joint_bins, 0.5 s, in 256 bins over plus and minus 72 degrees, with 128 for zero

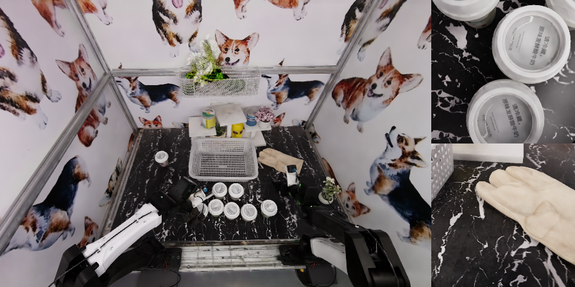R joints 0 64 11 24 -8 -5, 311 -273 90, 86 16 -48, 18 -98 0, 90. L joints -38 58 39 -46 8 19, 167 139 115, 24 -37 -90, -85 -52 -2, 90. Camera -114 58 882, 64 -1 -77, -2 -100 -1

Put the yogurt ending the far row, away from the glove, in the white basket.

189 126 175 13 138 119 255 126 135 124 133 128 127 255
